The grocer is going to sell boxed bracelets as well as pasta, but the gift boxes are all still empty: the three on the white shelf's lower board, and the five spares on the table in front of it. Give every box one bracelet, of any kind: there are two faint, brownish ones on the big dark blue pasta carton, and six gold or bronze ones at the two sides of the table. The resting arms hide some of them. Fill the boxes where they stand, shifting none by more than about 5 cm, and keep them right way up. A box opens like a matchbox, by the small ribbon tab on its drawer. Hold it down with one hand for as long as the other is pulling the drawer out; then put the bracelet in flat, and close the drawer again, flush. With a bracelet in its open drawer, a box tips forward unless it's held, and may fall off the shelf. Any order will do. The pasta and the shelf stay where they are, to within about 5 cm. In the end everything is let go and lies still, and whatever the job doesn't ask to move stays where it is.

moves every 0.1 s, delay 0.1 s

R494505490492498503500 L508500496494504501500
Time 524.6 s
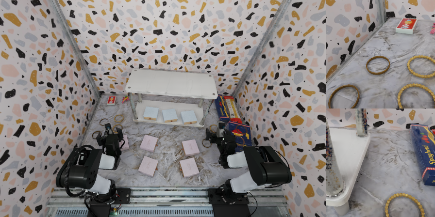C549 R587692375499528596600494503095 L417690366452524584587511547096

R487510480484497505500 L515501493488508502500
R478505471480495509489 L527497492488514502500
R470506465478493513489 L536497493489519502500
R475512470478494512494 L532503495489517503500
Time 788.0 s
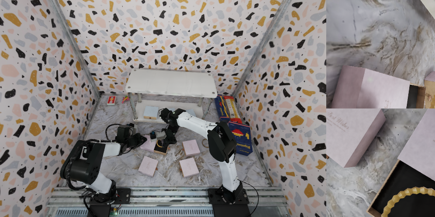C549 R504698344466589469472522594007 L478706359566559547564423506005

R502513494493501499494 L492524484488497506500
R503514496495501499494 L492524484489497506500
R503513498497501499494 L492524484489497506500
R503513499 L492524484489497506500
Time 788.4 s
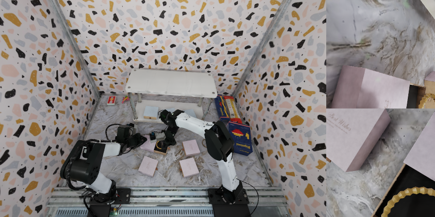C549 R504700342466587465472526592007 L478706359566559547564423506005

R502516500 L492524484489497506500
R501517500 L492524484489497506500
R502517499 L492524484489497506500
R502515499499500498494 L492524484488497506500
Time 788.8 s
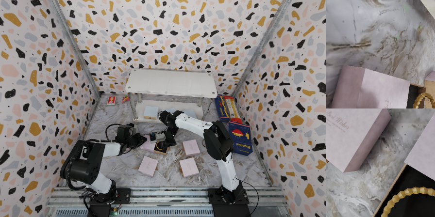C549 R504702342466587464473527592007 L478706359566559547564423506005

R503512500 L492524484489497506500
R503510501 L492524484489497506500
R503509501 L492524484489497506500
R502508501 L492524484489497506500
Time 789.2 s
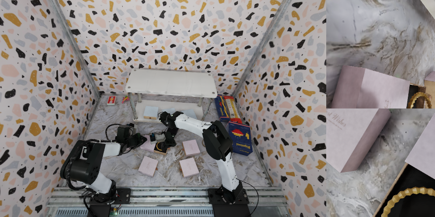C549 R504704342466587464473528592007 L478706359566559547564423506005

R502508501 L492524484489497506500
R503508501 L492524484489497506500
R503508501 L492524484489497506500
R503508501 L492524484489497506500
R502508501 L492524484489497506500
R503508501 L492524484489497506500
R503507501 L492524484489497506500
R503507501 L492524484489497506500
R503507500 L492524484489497506500
R503507500 L492524484489497506500
R503506500 L492524484489497506500
R503506500 L492524484489497505500
R503506500 L492524484489497506500
R503506500 L492524484489497506500
R503506500 L492524484489497506500
R503506500 L492524484489497506500
R502505501 L492524484489497506500
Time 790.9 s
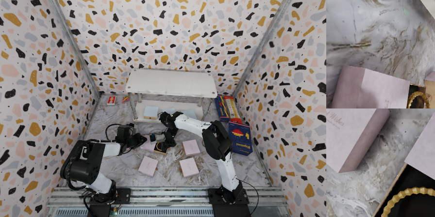C549 R504705342467587463473529592007 L478706359566559547564423506005

R501502501 L492524484489497506500
L492524484489497506500
L492524484488497506500
L492524484488497506500
R501502504 L492524484489497506500
R501503506 L492524484489497506500
R500504508502501501494 L492524484489497506500
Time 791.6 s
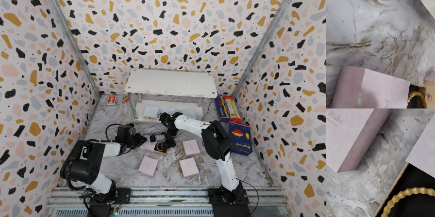C549 R504706341467587463473529592007 L478706359566559547564423506005

R498503509504500503494 L492524484489497506500
R498504509505500504494 L492524484489497506500
R499504506505500504494 L492524484489497506500
R502504504505500503494 L492524484489497506500
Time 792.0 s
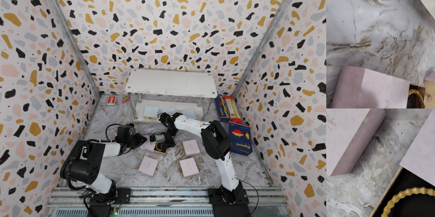C549 R502707343464586464472527592007 L478706359566559547564423506005

R506504502504501501494 L492524484489497506500
R507503502503501499494 L492524484488497506500
R507502502 L492524484489497506500
R508502502 L492524484489497506500
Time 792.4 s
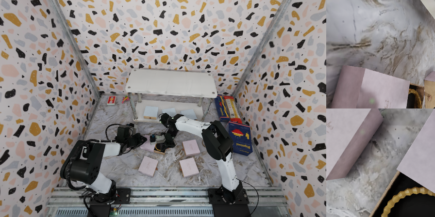C549 R502708343460585466471523593007 L478706359566559547564423506005

R508502502 L492524484488497506500
R508501502 L492524484488497506500
R508501502 L492524484489497506500
R508501501 L492524484489497506500
R508501501 L492524484489497506500
R508501502 L492524484489497506500
R508501501502501497494 L492524484489497506500
R508501501502501497494 L492524484489497506500
R508501501501501497494 L492524484489497506500
R508501501501501497494 L492524484489497506500
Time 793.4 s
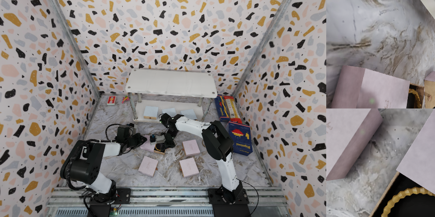C549 R502708343460585467471523593007 L478706359566559547564423506005

R508501502501501497494 L492524484488497506500
R508501501501501497494 L492524484488497505500
R508501501501501497494 L492524484489497506500
R508501501501501497494 L492524484489497506500
R508501502501501497494 L492524484489497506500
R508501502501501497494 L492524484488497506500
R508501501501501497494 L492524484488497506500
R508501501501501497494 L492524484489497506500
R508501501501501497494 L492524484489497506500
R508501501501501497494 L492524484488497506500
R508500502501501497494 L492524484489497506500
R507500502501500497494 L492524484489497506500
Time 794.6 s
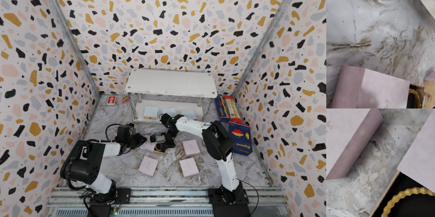C549 R502708343460585467471522593007 L478706359566559547564423506005

R507501502501500497494 L492524484489497506500
R506500502501500497494 L492524484489497506500
R506500502501501497514 L492524484488497506500
R506501502501501497508 L492524484488497506500
R509492500500501497505 L492524484489497506500
R508482498 L492524484489497506500
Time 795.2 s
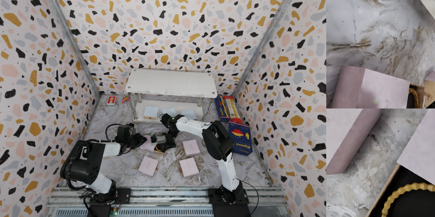C549 R503709343462586467472523593015 L478706359566559547564423506005

R508477506504506503504 L492524484488497506500
R507473515510512507500 L492524484489497506500
R512475518514518511514 L492524484489497505500
R515481519516522512512 L492524484489497506500
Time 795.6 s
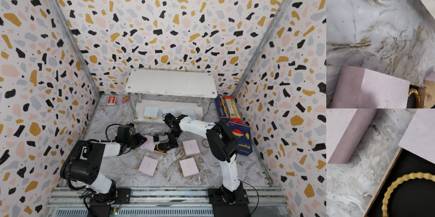C549 R508707343460587472479521595020 L478706359566559547564423506005

R513489521517523513518 L492524484488497506500
R510495524518524512512 L491524485489497506500
R500500526518524513509 L491524485489497506500
R493500528519524514500 L491524485489497506500
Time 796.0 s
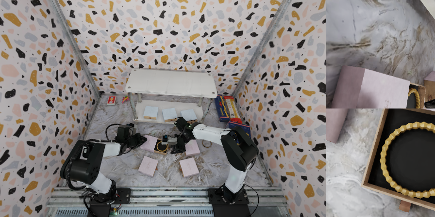C549 R519710343451587492503510599041 L478706359566558547564423506005

R483497529518524515500 L491524484489497506500
R475493529518524514500 L492524484489497506500
R465488525513516511500 L491524485489497506500
R461492515506507506500 L491524484489497506500
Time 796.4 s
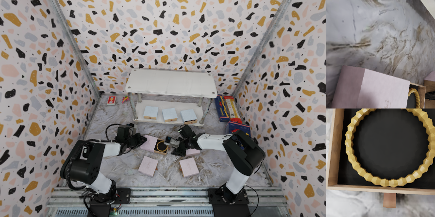C549 R518714346446584511522502598043 L478706359566559547564423506005

R457492516503503504500 L491524485489497506500
R454492519502502503500 L491524484488497506500
R454492517502501503500 L491524485489497506500
R455492515 L492524484489497506500
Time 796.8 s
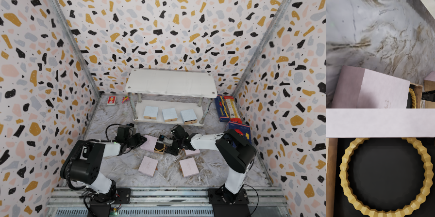C549 R507714349445583514526500597043 L478706359566559547564423506005

R459492513502501503500 L492524484489497506500
R462492512502500503500 L491524485489497506500
R468491511502500503500 L491524485489497506500
R471490510502499504500 L491524484489497506500
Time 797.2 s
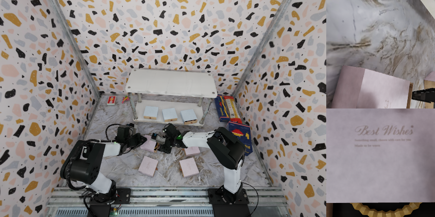C549 R498714351446583514526500597043 L478706359566559547564423506005

R478491508502500504500 L491524485489497506500
R482491506503499504500 L491524484489497506500
R485491505503499503500 L493515490492498504500
R485491504503499503500 L495507496496498502500
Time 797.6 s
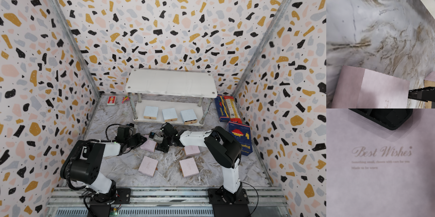C549 R495714352445583514526501597043 L478706359566559547564423506005

R495484501501500501500 L497495491493500500500
R505477498500500500500 L499484485489503498500
R513466487500501498500 L499468473485505496500
R518456478500502497500 L500454466484506493500
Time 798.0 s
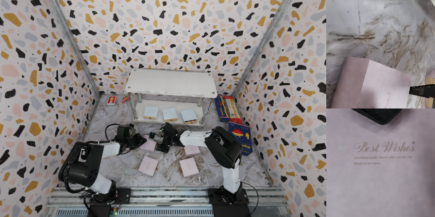C549 R497713350449585512526502596043 L477706355565564541565425514005

R515455470502502498500 L502450462488507490500
R511462467502503499500 L502456459491507489500
R508473463502503498500 L502467456492507489500
R506481462501503498500 L501473454492507489500
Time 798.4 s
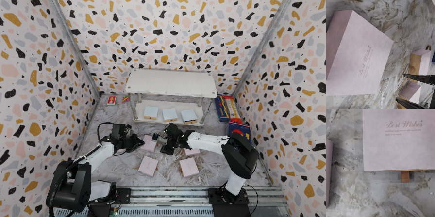C549 R503703342452586514528501596043 L477694345570564532561423519005

R504482462501503499500 L501477453493507489500
R502481464502503500500 L501482453494507490500
R500482464502503501500 L502486454494506490500
R498483468502504501500 L502488458495506490500
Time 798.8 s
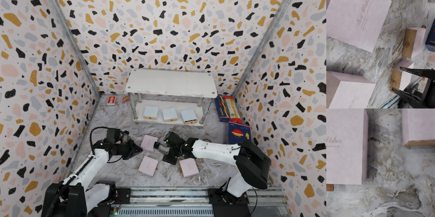C549 R507701328457589513529500596043 L476690331575562524557421524005

R497485473502504501500 L502489464496505491500
R497486478502504502500 L503489471497505491500
R497487487502503503500 L504489479499504492500
R494489490502502504500 L504493485501504493500
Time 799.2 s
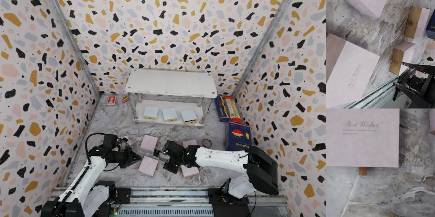C549 R509700317460591513530500595043 L475690320578560517554421528005

R489490493503502504500 L505495489503503493500
R487491492503501504500 L505496492503502494500
R486491493503500505500 L504495494504502494500
R487492495502501505500 L504494497505502494500
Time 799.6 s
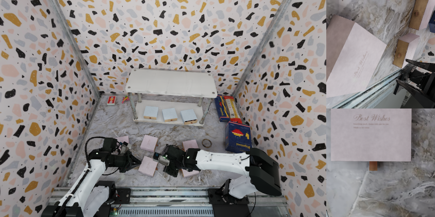C549 R508700314461591513531500595043 L476692316579559515553421530005

R486493495502500505500 L504494497505502494500
R485493495502500506500 L505494497505501494500
R485494496503500506500 L505492499505501494500
R487493499503500505500 L505490501505501494500
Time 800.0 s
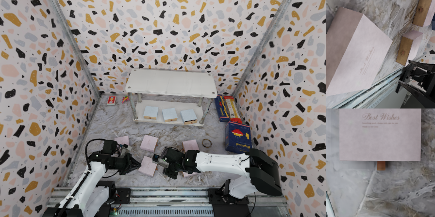C549 R508700312461591513531500595043 L476694313580559514553421530005

R487492501503500505500 L505489504505501494500
R487491502503500505500 L505488504505501494500
R487491502503500505500 L505488504505501494500
R487491502502500505500 L504488504505501494500
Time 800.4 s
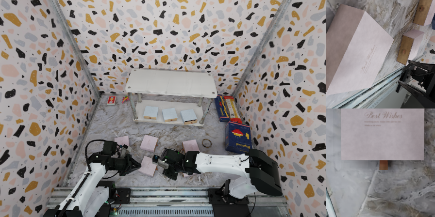C549 R508701311461591513531500595043 L476695313580559514553421530005

R487491502502500506500 L504488505505501495500
R487491502502499506500 L504488505505501495500
R487491502502499505500 L504488504505501495500
R487491502502499505500 L504489504505501495500
R487491502502499505500 L504489504505501495500
R487491502502499505500 L505488504505501495500
R487492502502499505500 L504489504505501495500
R487491502502499505500 L504489504505501495500
R488491502502499505500 L504488504505501495500
R488491501502499505500 L504488504505501495500
R488491501502499505500 L504489504505501495500
R488491501502499505500 L504489504505501495500
R489491501502499505500 L504488504505501495500
R489491501502499505500 L504488504505501495500
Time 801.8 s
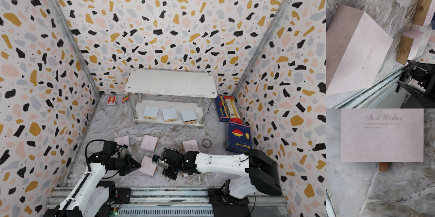C549 R507701312460591514532500595043 L476695313580558514553420529005

R490492501502500504500 L504489504505501495500
R491493501502500504500 L504489504505501495500
R492493501502500503500 L504488504505501495500
R492493502502500503500 L504489504505501495500
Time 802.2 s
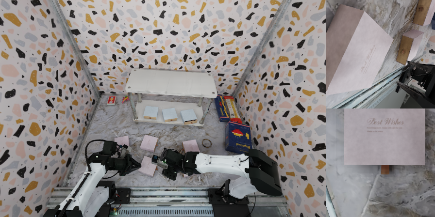C549 R506700311459590514531500595043 L476695313580558514553420529005

R493493502502500503500 L504489504505501495500
R493493502501500503500 L505489504505501495500
R493493502501500503500 L510498514509501495500
R493493502501500503500 L515507523513500494500
R486501507502500505500 L516515521512500494500
R478508512503501507500 L513517520510500495500
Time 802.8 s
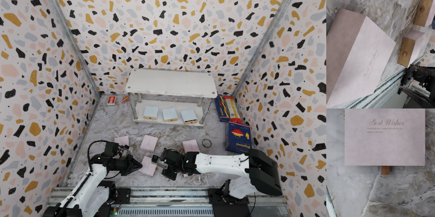C549 R506700311459590514531500595043 L477699314581557514552419527005

R476518514502501506500 L509511518509499496500
R478522513502500504500 L506506516509500496500
R483517510502500503500 L505500515509500496500
R485512510502500503500 L501503508505499500500
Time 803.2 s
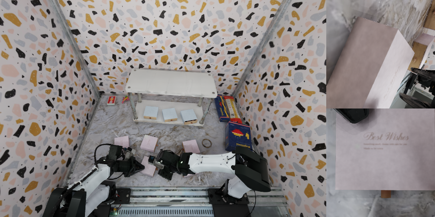C549 R501707313457589514531500595043 L479706315582556514551418527005

R485508509501500503500 L497506503502498503500
R486507509 L494509499499497506500
R488502508501500503500 L493509499498497506500
R488497508502500504500 L492512498497496507500
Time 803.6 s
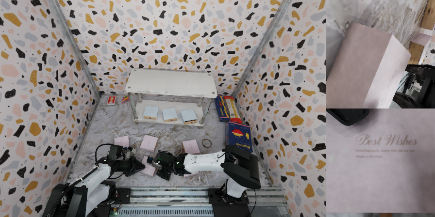C549 R499713314459590514531500595043 L480706315583554514549417526005

R488494508502500504500 L491515497497496508500
R488495507502500503500 L490517495496496510500
R489496506 L489519494495496511500
R490497506 L487522493494495512500
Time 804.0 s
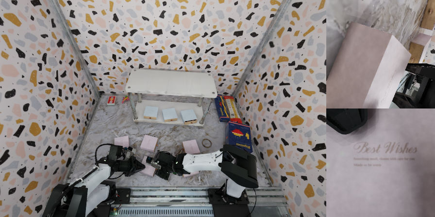C549 R498713315458590514532500595043 L480706315583554514549417526005

R491497506 L486522494494495512500
R492496505 L486522494494495512500
R492495505 L487522493495495512500
R492495505 L487521494495495512500
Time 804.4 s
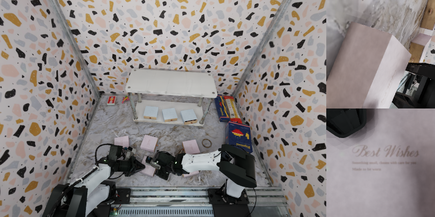C549 R497714315458590514532500595043 L480706315583554515549417526005

R492495505 L487522494495495512500
R492495505 L487522493494495512500
R492495505 L487522493494495512500
R493495505 L487522493494495512500
R494495505 L487522493494495512500
R496496504 L487522493494495512500
R496496504 L487522493494495512500
